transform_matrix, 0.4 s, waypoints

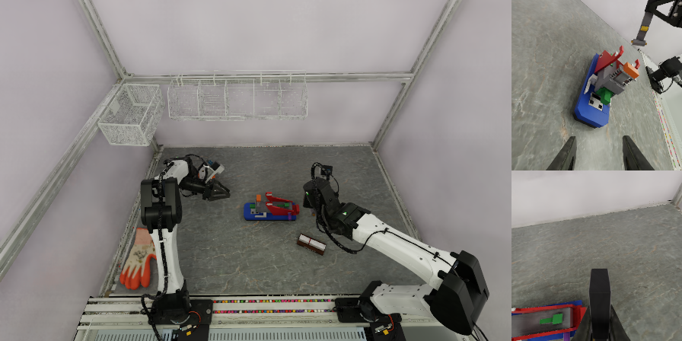R 340 -157 206, 85 -10 -52, -14 -99 -5, 14. L 391 173 113, -8 -93 -35, -81 -14 57, 42. Camera -118 54 881, 63 0 -78, -1 -100 -1
right matrix: 0.512 -0.143 0.847 0.340 -0.117 -0.988 -0.096 -0.157 0.851 -0.050 -0.523 0.206; gripper: 0.014
left matrix: 0.581 -0.810 -0.081 0.391 -0.331 -0.145 -0.932 0.173 0.743 0.569 -0.352 0.113; gripper: 0.042

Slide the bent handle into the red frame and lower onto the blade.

right matrix: 0.212 -0.104 0.972 0.351 -0.078 -0.993 -0.090 -0.100 0.974 -0.057 -0.218 0.230; gripper: 0.000
left gripper: 0.044
